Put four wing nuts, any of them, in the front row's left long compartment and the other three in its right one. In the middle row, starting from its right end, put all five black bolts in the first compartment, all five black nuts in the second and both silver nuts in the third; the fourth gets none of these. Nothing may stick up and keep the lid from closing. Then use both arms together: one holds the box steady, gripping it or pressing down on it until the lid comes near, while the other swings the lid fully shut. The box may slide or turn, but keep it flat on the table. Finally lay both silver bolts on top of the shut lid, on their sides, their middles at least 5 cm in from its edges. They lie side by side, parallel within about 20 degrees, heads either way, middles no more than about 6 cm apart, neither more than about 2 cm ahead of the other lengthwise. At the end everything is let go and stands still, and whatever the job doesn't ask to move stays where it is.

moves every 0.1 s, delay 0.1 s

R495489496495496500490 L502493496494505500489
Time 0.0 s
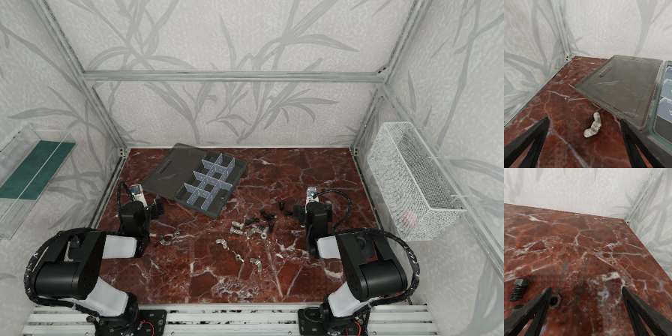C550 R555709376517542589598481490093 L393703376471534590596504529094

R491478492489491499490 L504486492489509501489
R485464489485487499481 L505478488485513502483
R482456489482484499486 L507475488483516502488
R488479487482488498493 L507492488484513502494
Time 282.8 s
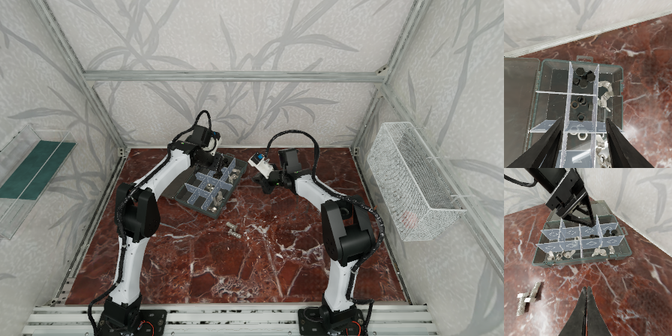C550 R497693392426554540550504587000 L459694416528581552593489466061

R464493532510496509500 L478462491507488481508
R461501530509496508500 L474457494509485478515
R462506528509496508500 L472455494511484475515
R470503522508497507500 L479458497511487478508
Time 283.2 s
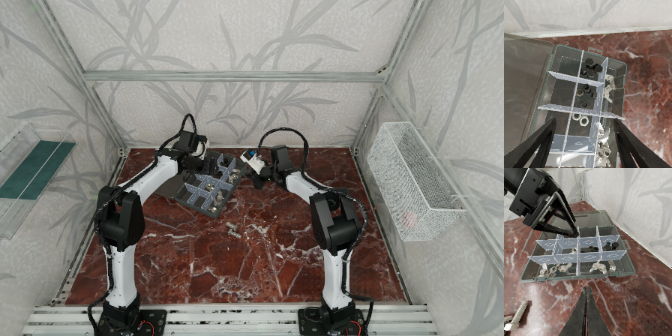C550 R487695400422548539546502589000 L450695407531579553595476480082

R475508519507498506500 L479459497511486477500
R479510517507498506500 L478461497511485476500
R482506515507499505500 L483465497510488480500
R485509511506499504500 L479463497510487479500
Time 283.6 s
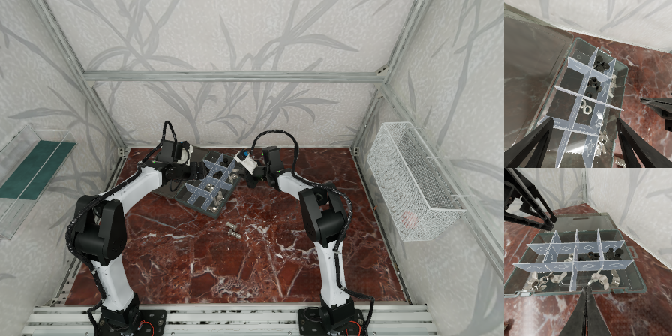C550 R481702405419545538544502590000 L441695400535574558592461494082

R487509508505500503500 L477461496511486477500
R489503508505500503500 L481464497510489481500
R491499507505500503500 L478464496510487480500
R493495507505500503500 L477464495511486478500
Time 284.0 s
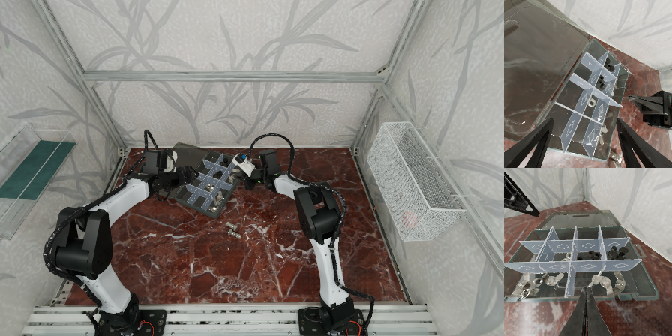C550 R480706405419545538543502590000 L434693395537568564585448506082

R494493507505500503500 L482468495510489482500
R494493506505500503500 L478466495510488481500
R494495505504500503500 L477464495511488479500
R494496505504500503500 L481468495510490483500
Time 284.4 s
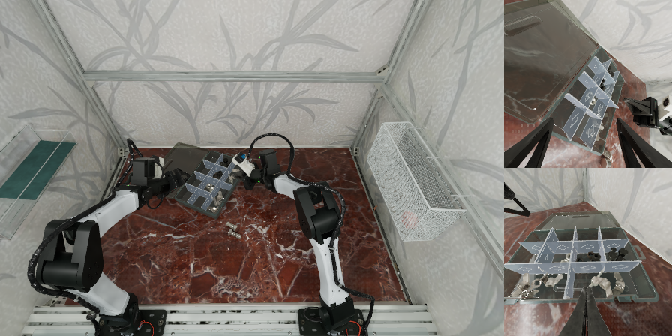C550 R479705406419544538543501590000 L426694389538562569575436517082

R495496505504500502500 L477469493509489482500
R495497505504500502500 L476468492510488480500
R495497505504500502500 L481471494509491483500
R495497504504500502500 L476469493510489483500
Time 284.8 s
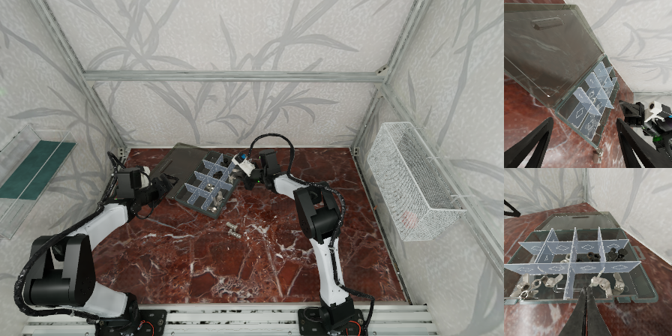C550 R479705406419544538543501590000 L417694382536557574561426527082

R495497504504500502500 L475466493512489482500
R495497504504500502500 L479469494511492485500
R495497504504500502500 L473466498513490486500
R495497505504500502500 L470463502516489486500
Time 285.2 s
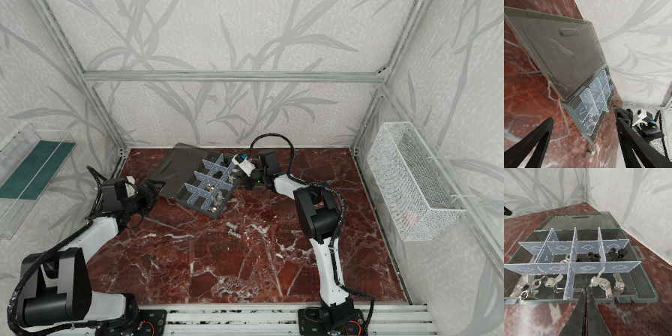C550 R479704406419543538543501590000 L410692378534550580548418532082

R495497504503500502500 L469466501516489488500
R496498502 L474480507514488488500
R497497502 L482493514512488487500
R497497502 L485501515510489488500
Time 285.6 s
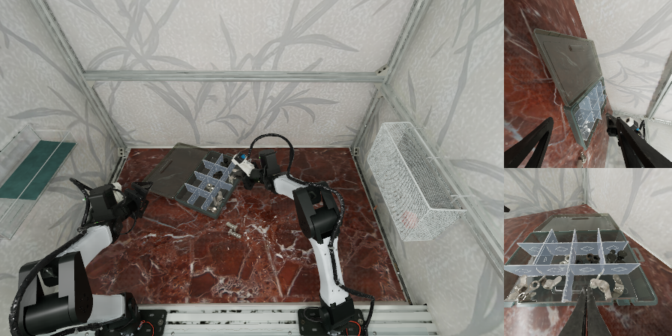C550 R479705406418542539543500590000 L402693376528542586533412533082

R497498502 L490510519507488487500
R497498502 L494508523508488487500
R497498502 L499506526508489488500
R497498502 L500495522509492491500
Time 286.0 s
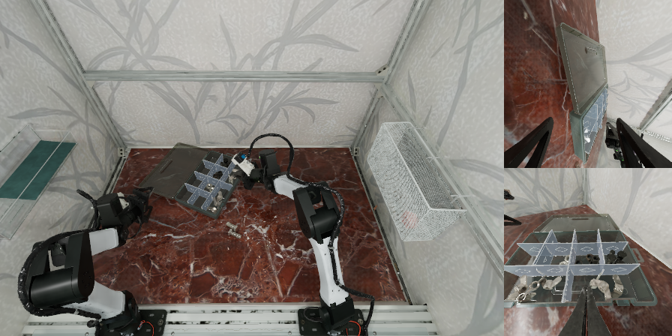C550 R479704406418542539543500590000 L402707378524544587518410541082

R497498502 L499489521510493494500
R498498501 L498487521511494495500
R498498500 L500493520509496495500
L500495517507497496500
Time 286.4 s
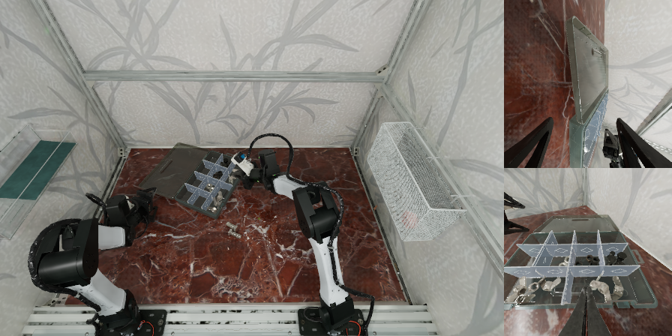C550 R478704407418541539543499590000 L403711382521542588510409541082

L499490516508497497500
L499486517509498498500
L500486517509498499500
L500487517508499499500
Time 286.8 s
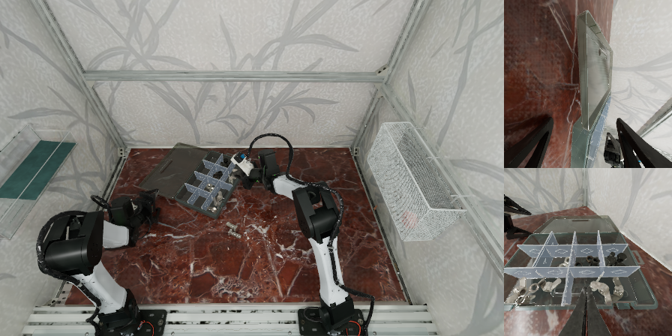C550 R478704407418541539543499590000 L403714383521542588508409542082

L500487517508499499500
L499489517507499499500
L499490515506500499500
L499490513505500499500
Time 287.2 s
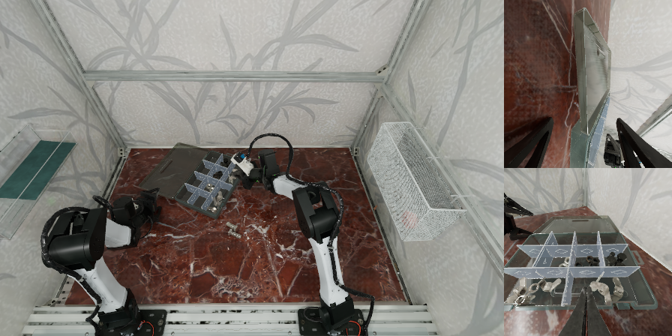C550 R478704407418541539543499590000 L404714385521539590508408539082

L499491511504500499500
L499491510504499499500
L499491510504499499500
L499491510504499499500
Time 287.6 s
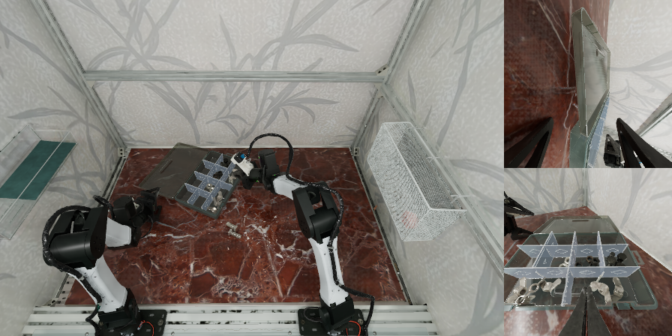C550 R478704407418541539543499590000 L404714385521539590508408538082

L499491510503500499500
L499490510503500499500
L499491510503500499500
R500508501 L499491510503499499500
R500517502 L499491510503500499500
R500524502 L499491510503500499500
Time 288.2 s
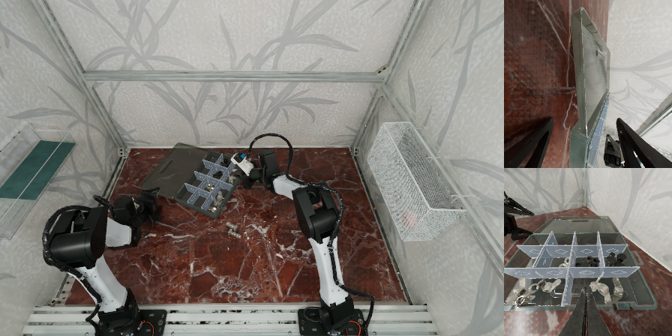C550 R478704407417540540543498590000 L404714385520539590508408538082

R501530501 L499491510503500499500
R501531499 L499497514504499499500
R502530498 L500504519504499499500
R502529497 L502505525503499499500
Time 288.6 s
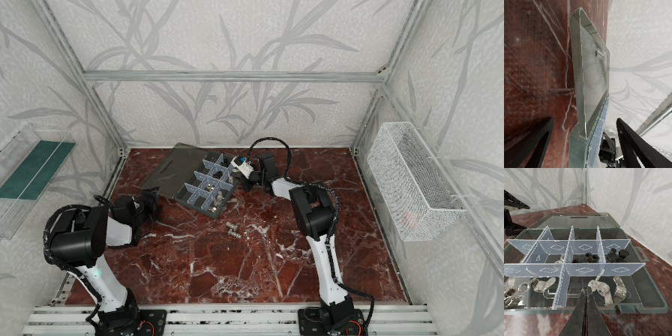C550 R477710408417540540543498590000 L404714388521537591508407536082

R502530497 L505505527
R503530496497500498500 L506505528
R504530494495500497500 L506505528
R505531493493501496500 L503499520498498498500
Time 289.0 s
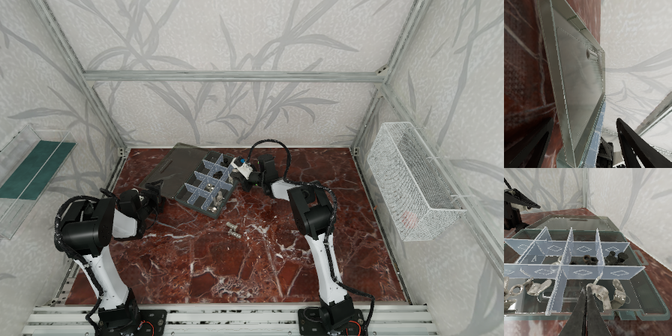C550 R476710409416535541542495590000 L406714397521534592509406533082

R506531492493501496500 L500493512498498498500
R506531492493501496500 L499488506503501504500
R506531492493501496500 L499482505509504511500
R506531492492501496500 L501476504514507517500
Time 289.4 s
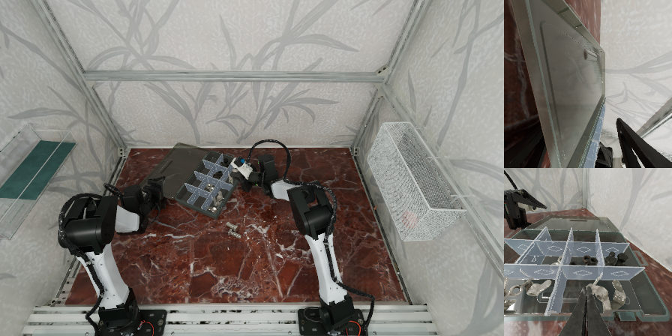C550 R476710409416535541542494590000 L406714399521535591510406533082

R506531492492501496500 L502469503518508521500
R505531492492501496500 L503464502520508523500
R506531492492501496500 L505459502522508525500
R506531492492501496500 L507453502524509527500
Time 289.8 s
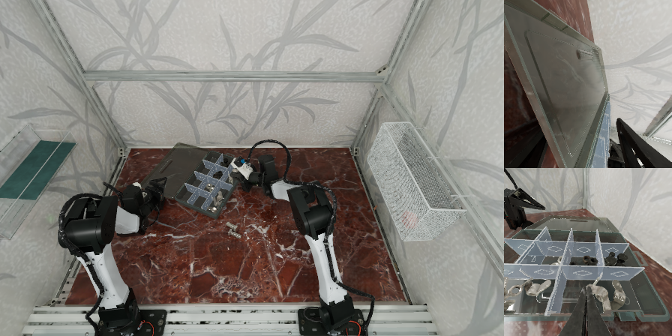C550 R476710409416534542542494590000 L407714398522533592529408526082

R506531492492501496500 L507448502526509528500
R506531492491501495500 L509444502527508529500
R506531492491501495500 L510440503528508530500
R506531492491501495500 L512435504529508531500
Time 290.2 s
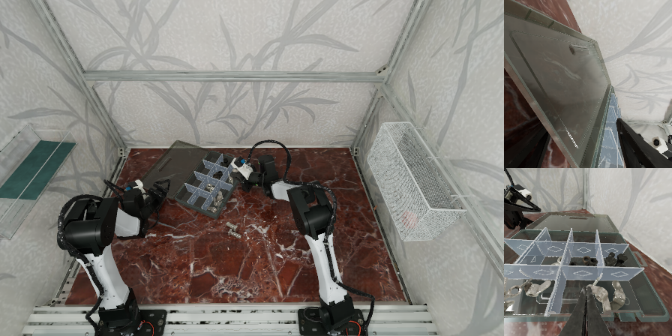C550 R476710409416534542542493590000 L408713396522532592552416517083

R506531492491501495500 L514430505530508531500
R506531492491501495500 L517427504530508531500
R506531492491501495500 L520426503530509531500
R506531492491501495500 L524426502528509531500
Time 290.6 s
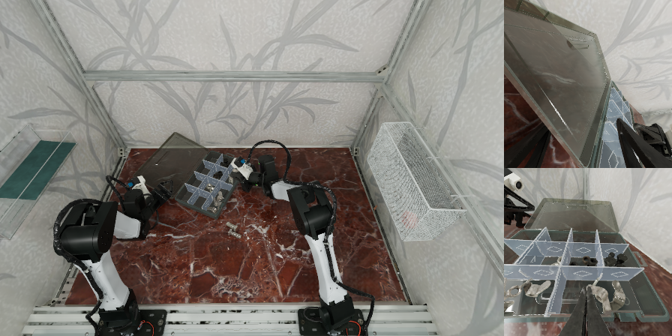C550 R476710409416534542542493590000 L409707394519529594574433506083

R505530492491501496500 L528426501527510531500
R506530493491501496500 L533426498525510531500
R506530492491501495500 L538426495524510531500
R506530492491501495500 L542431491521509529500
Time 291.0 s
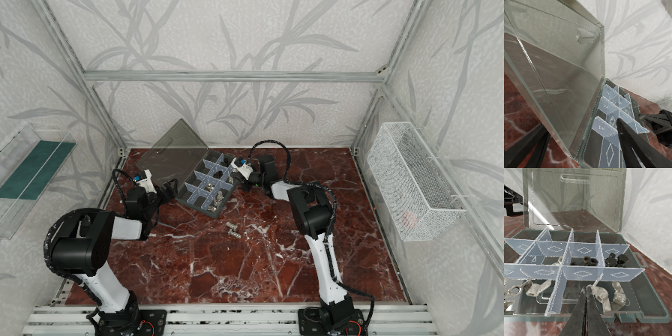C550 R476710409416534542542493590000 L416697393519525595590456494083

R506530492491501495500 L544436488518507526500
R506530492490501495500 L540442489516505521500
R506531492490501495500 L542449487513505518500
R506531492490501495500 L549455485510506516500
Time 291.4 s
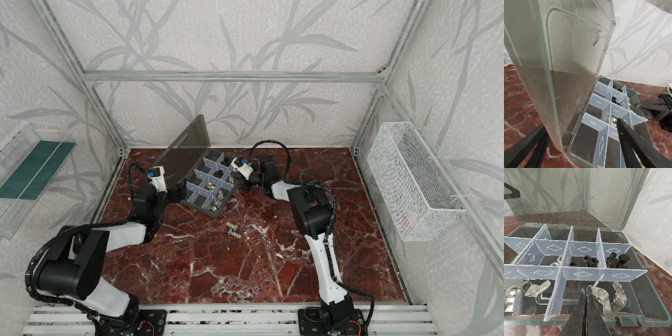C550 R476710410415533542542493591000 L425688389514526596598481491083

R505532492490501495500 L552459485509507514500
R504533491489501494500 L555464485507508511493
R502536488488501494500 L557467486506508507493
R501538486487501493500 L554466489507508504495
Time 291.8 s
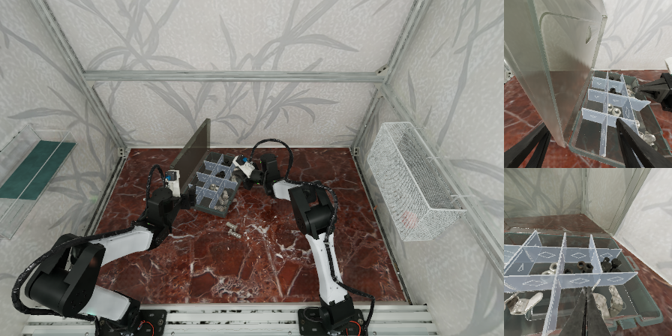C550 R478707412416530544544490589000 L436689382509532594600500491078

R499527484487500493500 L553473490505507501495
R498516482486499494500 L551479491503505499500
R500503479486498494500 L548484493501504497495
R502490478488498495500 L544490496500503495500
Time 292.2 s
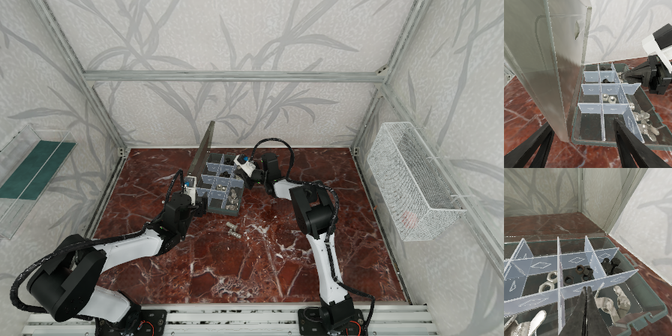C550 R480708413418534547547491588000 L447690376507536593599510488074

R510483471489496496500 L538495499499502492500
R515476464491493499500 L535500500498502491500
R507473465494491501500 L529499501498503490500
R508468465497490503500 L527505501496504490500
